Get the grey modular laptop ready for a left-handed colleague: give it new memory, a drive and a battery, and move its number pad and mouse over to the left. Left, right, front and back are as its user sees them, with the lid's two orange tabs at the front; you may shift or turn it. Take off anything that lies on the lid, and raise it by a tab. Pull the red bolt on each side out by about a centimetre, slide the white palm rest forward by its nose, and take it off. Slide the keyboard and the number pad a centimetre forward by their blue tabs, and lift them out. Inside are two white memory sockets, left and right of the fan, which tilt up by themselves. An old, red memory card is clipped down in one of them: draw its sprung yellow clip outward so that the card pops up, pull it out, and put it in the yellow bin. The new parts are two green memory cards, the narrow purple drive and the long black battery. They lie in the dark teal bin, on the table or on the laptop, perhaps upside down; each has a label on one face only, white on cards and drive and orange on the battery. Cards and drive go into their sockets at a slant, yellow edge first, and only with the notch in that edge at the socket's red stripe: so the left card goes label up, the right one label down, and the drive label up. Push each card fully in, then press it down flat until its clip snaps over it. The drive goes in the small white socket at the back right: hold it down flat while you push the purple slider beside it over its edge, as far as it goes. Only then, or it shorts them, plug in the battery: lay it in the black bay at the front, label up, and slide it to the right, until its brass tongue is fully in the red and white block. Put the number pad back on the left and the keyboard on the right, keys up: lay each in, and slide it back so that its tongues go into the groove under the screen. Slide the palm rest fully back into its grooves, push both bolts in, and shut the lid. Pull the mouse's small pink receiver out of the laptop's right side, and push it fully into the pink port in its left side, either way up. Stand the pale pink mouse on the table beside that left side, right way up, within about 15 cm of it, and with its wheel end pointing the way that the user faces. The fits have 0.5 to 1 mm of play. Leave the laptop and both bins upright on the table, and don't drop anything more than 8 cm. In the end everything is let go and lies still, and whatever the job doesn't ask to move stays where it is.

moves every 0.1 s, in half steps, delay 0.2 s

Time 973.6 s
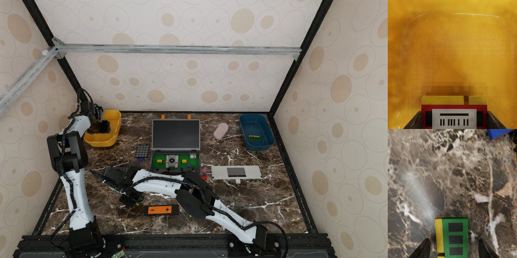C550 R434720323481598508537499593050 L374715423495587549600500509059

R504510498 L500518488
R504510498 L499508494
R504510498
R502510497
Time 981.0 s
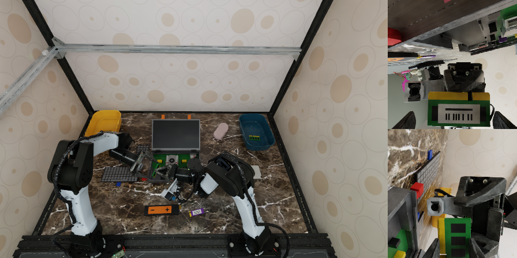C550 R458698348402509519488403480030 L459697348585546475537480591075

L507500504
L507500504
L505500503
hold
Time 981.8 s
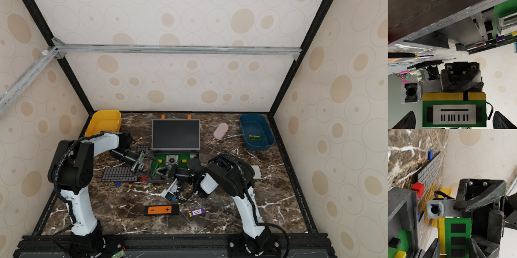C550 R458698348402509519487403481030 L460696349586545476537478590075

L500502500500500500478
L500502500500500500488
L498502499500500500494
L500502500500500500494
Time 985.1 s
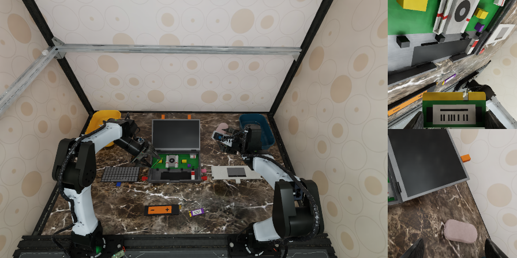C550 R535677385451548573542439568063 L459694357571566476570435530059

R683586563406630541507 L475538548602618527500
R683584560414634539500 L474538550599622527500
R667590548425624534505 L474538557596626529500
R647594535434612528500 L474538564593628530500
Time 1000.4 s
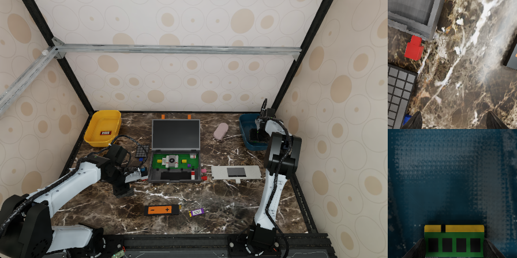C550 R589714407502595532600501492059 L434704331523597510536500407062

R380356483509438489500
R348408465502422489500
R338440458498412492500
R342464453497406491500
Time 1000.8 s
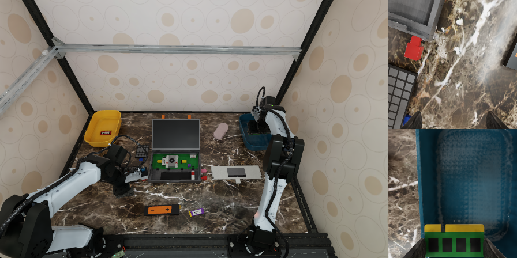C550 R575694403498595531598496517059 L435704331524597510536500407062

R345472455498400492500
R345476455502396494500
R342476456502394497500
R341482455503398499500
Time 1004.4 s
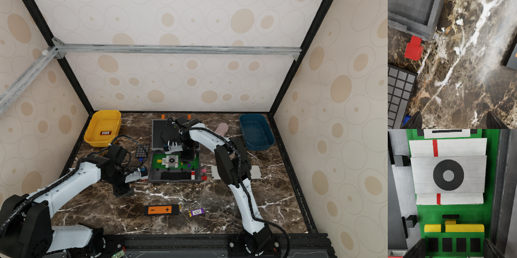C550 R491712372485599501500499600059 L435704331524597510536500407062

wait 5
R498502499
R494504498
R489506498
R485506497
R482504495
R482504495
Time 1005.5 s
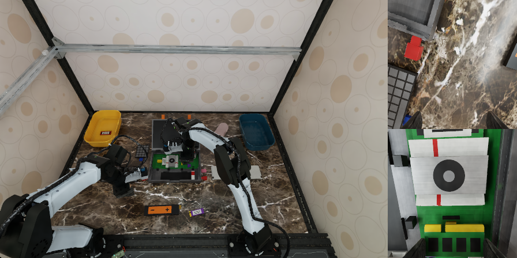C550 R490713372486599500500500600059 L435704331524597510536500407062

R482504495
R482504498
R486502500
R490500501
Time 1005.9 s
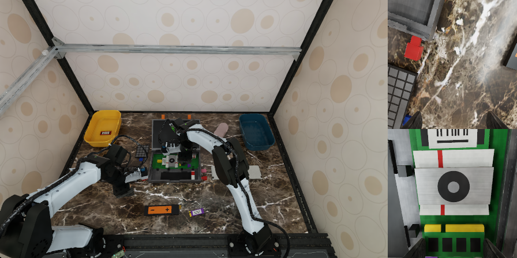C550 R488714371486599500500500600059 L435704331524597510536500407062

R494500501
R496500502
hold
R496500502
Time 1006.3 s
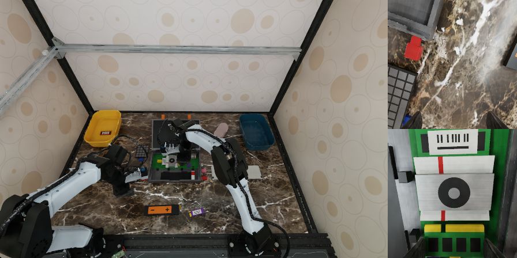C550 R487714371486599500500500600059 L435704331524597510536500407062

hold
hold
hold
hold
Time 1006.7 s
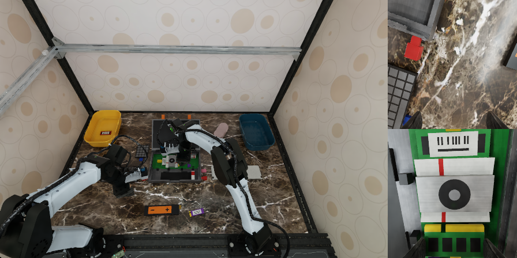C550 R487714371486599500500500600059 L435704331524597510536500407062

hold
R499500502
R494500501
R491502499
R491502496
R492504495
R491504496
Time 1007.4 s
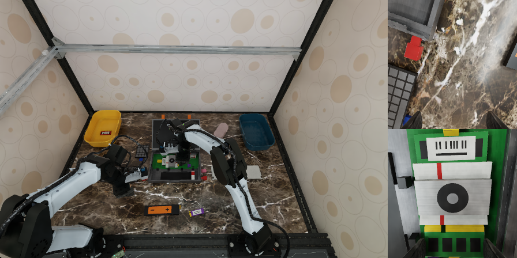C550 R486714371486599500500500600059 L435704331524597510536500407062

R488504497
R486504496
R487504498
R485502497
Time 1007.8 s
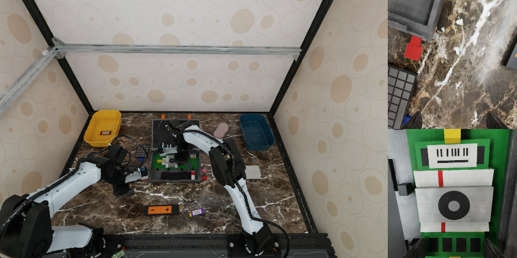C550 R484715371486599501500499600059 L435704331524597510536500407062

R488502500
R489502498
R489502498
R489502498
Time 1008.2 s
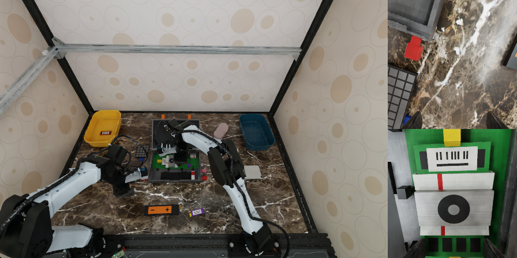C550 R484715371488599500500500600059 L435704331524597510536500407062

R489502498
R489502498
R489502498
R489502498
R489502498
R494502498500498514500
R500504500500496526500
R500506500499496538500
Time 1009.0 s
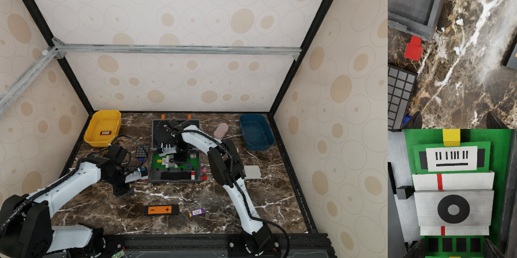C550 R484715371488599500501500600059 L435704331524597510536500407062

R502506501496496546500
R500508500497496544500
R501508498499496542500
R500514500500496533500
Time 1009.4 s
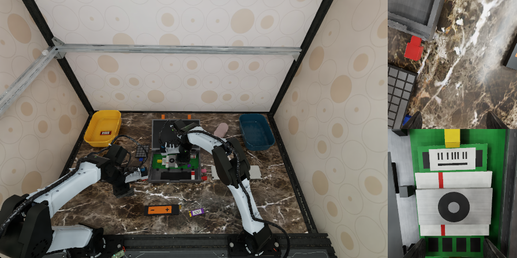C550 R484716371470595500500500600059 L435704331524597510536500407062

R500518500500496522500
R501524498500498512500
R501530498500498507500
R501530498
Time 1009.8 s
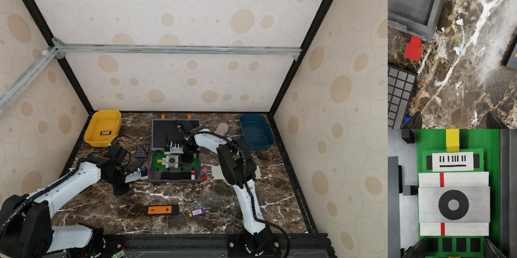C550 R484717371459591499500501600059 L435704331524597510536500407062

R501528498
R501528498
R501528498
R503528499
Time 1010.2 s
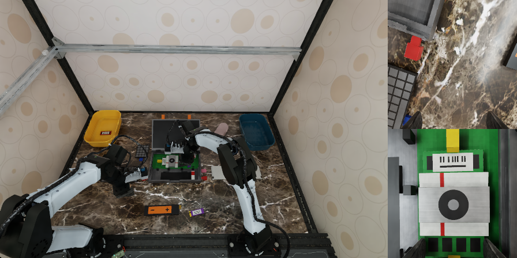C550 R484717371458591499500501600059 L435704331524597510536500407062

R503528499
R501528498
R501528498
R506514499
R508500498
R508502498501498503514
R508502498501500503511
R509502497499500502507
R514504497
R518504498
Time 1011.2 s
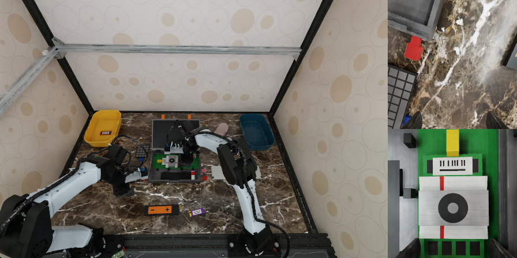C550 R482717371456590500499500600070 L435704331524597510536500407062

R519504496
R521488497
R521468497
R523452491
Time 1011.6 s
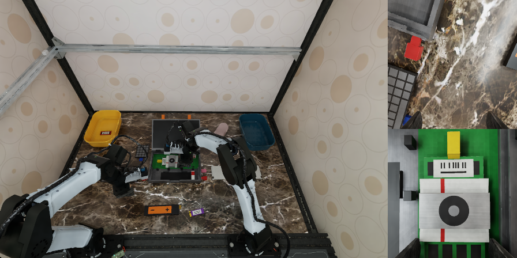C550 R482717371456590500499500600070 L435704331524597510536500407062

R524436492
R536428457500496500500
R541422424501492503500
R554430382500486507492
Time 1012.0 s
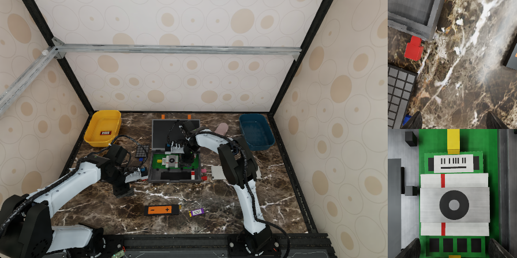C550 R485715371456590499500501600070 L435704331524597510536500407062

R553440365502484511492
R550454358505480515485
R544460361505478518489
R539472365506476520484
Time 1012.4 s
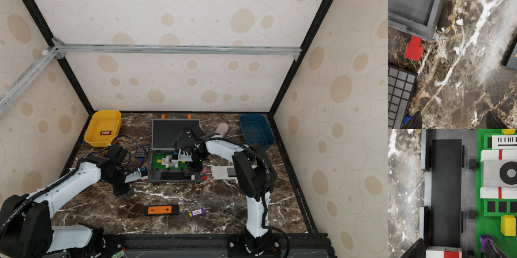C550 R496708348455589493495505600057 L435704331524597510536500407062

R539482368506476520489
R539498368505478518493
R537510371505480518500
R528520396506486513500
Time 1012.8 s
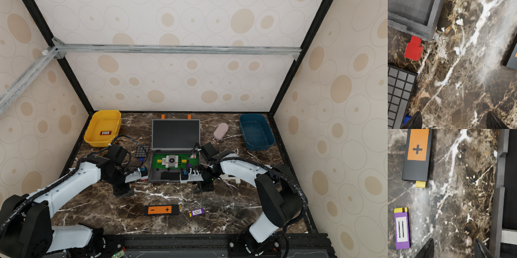C550 R504707325450586488485505599041 L435704331524597510536500407062

R521526421505490511500
R506514461506494509500
R499502487506498506500
R492492504506500506500
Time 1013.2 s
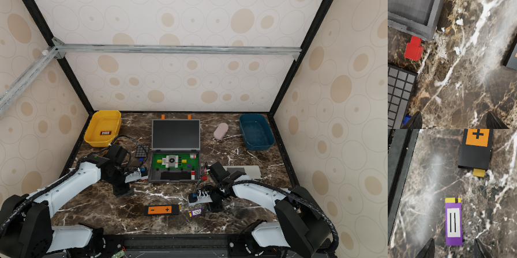C550 R510713309448584485478504597041 L435704331524597510536500407062

R492490504504500505500
R496490499
R498492499
R499492497
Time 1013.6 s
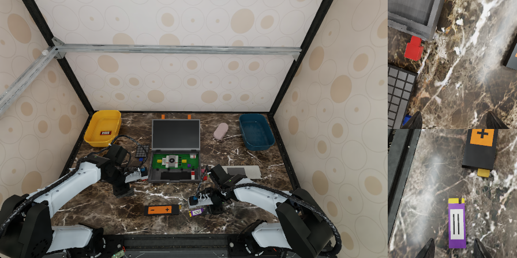C550 R509713309446583487478501598041 L435704331524597510536500407062

R499496497
hold
hold
hold
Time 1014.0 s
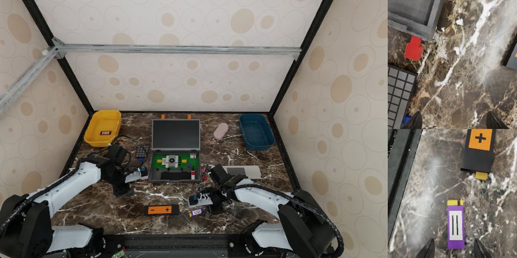C550 R509712310445583487478500598041 L435704331524597510536500407062

hold
R489520498
R478540500502498501500
R476546501
R478542507
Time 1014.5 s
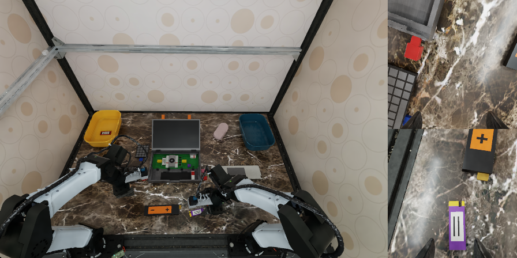C550 R507713308445583486477501597041 L435704331524597510536500407062

R480526516507502504500
R483522518508502503500
R490518515506502502500
R495514511
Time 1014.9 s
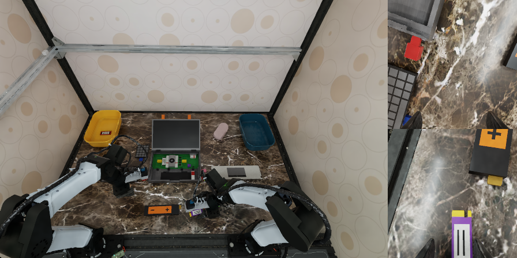C550 R505718307445582485476502597041 L435704331524597510536500407062

R498510511
R499508509
R500508507
R503510507
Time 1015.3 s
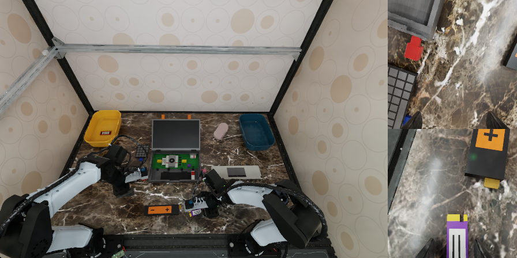C550 R504719308444582486476501597041 L435704331524597510536500407062

R503508507
R502506504
R504504505
R503504502
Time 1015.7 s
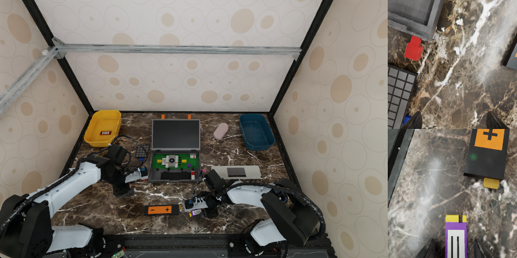C550 R504720309444582486476500597041 L435704331524597510536500407062

R503504502
R503504502
R503504502
R503504502
R503504502
R503502502
R503504502
R503502502
R502502501501500498474
R503502499501500498474
R503502499501500498486
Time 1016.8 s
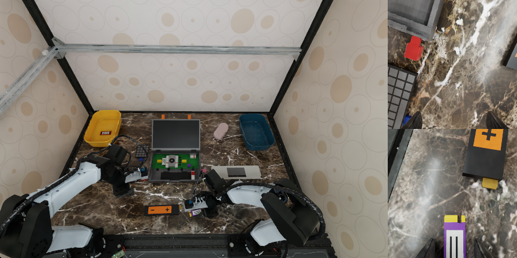C550 R504720309444582486476500597029 L435704331524597510536500407062

R503502499501500498495
R503502499501500498495
R503502499501500498495
R503502499501500498505
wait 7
R503484499
R503468499
R503448507498506496500
R497430515496512495500
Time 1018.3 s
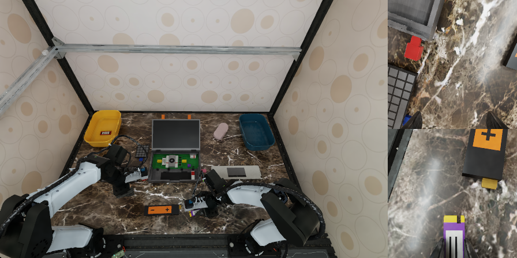C550 R504720309445582487477500597020 L435704331524597510536500407062

R487412549490542486500
R487408571482570476500
R491420583478594471500
R498438580475608469500
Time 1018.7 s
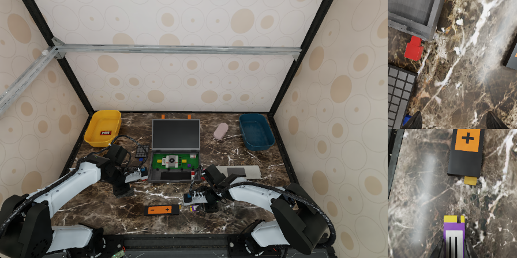C550 R504712314449586493488501599020 L435704331524597510536500407062

R503460572475618472500
R504466574480624475500
R501466582490628482500
R496464590499630487500
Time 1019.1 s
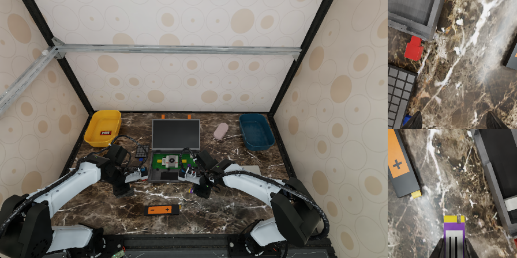C550 R503704330467594510545507589020 L435704331524597510536500407062

R496468598508630496500
R496472605514630500500
R495484614518618505500
R492494622523606508500
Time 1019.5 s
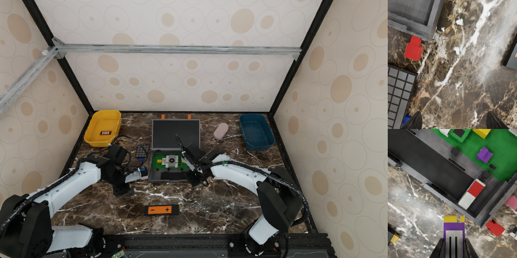C550 R502702344487596525589500546020 L435704331524597510536500407062

R493504601521574509500
R492506581518546509500
R493500562515524510500
R486496553512512510500
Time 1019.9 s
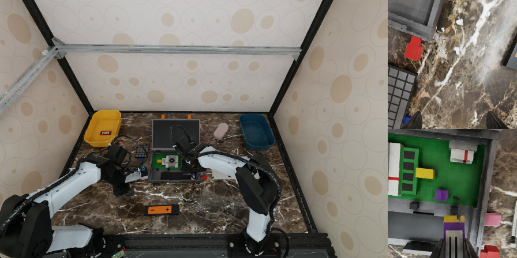C550 R502708358502594533600496508020 L435704331524597510536500407062

R483496548512506510500
R480498544509504511500
R480498544511502509500
R481500543511500509500
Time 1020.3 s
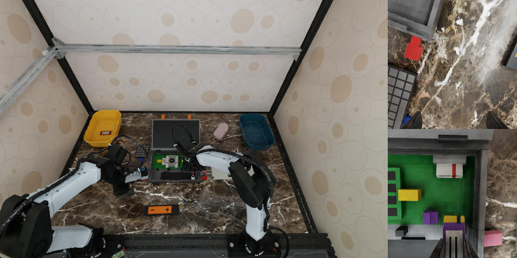C550 R502713362503594534600496503020 L435704331524597510536500407062

R480490537511500509500
R480484530509500508500
R483482522507498507500
R485480519506498506500
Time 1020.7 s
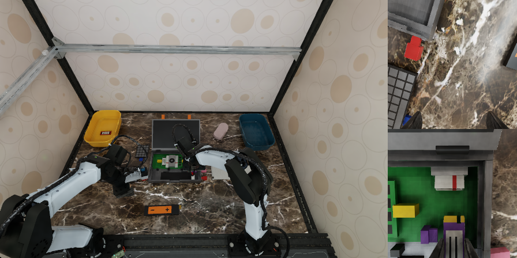C550 R502715365502593536600497501021 L435704331524597510536500407062

R486480517506498506500
R486480517506498506500
R486480517506498506500
R490484512504498505500
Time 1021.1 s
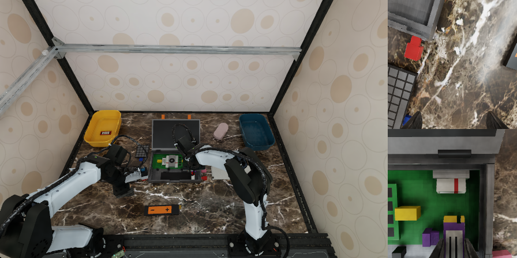C550 R501715366502593537600498501021 L435704331524597510536500407062

R493490507
R496496502
R496496499
R496498499
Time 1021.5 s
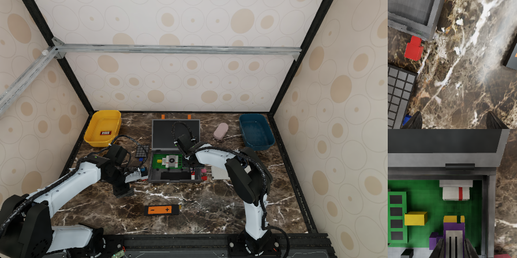C550 R500713367500592538600499502021 L435704331524597510536500407062

R497498498
hold
hold
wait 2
R499500504
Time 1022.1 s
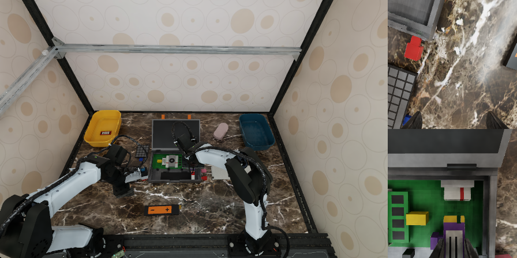C550 R500713367499592538600500502021 L435704331524597510536500407062

R503502509499502502500
R503504514
R505506518498504499500
R503510517
R506516513
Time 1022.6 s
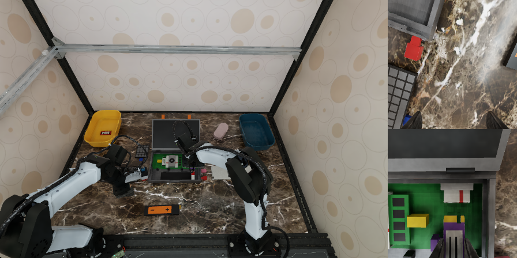C550 R500712369498592539600501501021 L435704331524597510536500407062

R508516505495502497500
R508514503
R504510501
R504510498
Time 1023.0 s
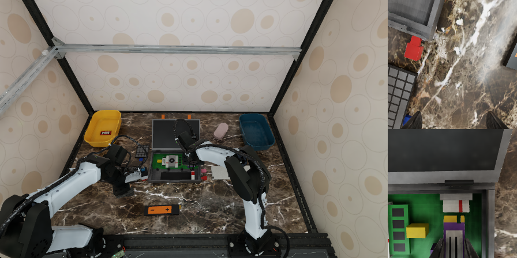C550 R500713371499592539600501500021 L435704331524597510536500407062

R505512496
R506512494495500497500
R506512494
R505506496
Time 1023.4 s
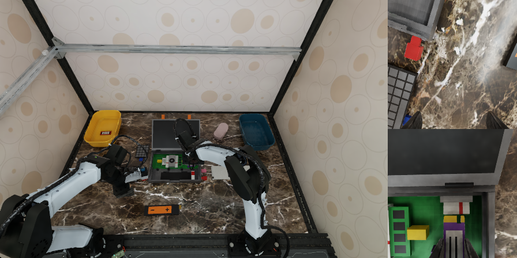C550 R500713372499592538600501500021 L435704331524597510536500407062

R504502498
R500500500
hold
hold
